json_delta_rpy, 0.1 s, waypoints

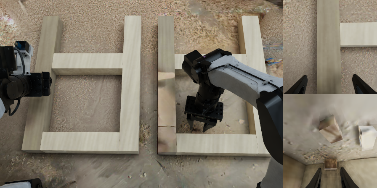R 208 -143 32, -42 9 -90, -24 -97 1, 35. L 335 337 92, 49 0 -87, -2 -100 -1, 78. Camera -1 -1 859, 36 3 -93, 0 -100 -3

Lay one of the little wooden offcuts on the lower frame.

{"right": {"position": {"x": -2.5, "y": 1.7, "z": -16.4}, "rotation": {"roll": 0.2, "pitch": -0.9, "yaw": -0.3}, "grip": 0.38}, "left": {"position": {"x": -0.3, "y": 0.7, "z": -0.2}, "rotation": {"roll": -0.1, "pitch": 0.0, "yaw": -0.1}, "grip": 0.83}}
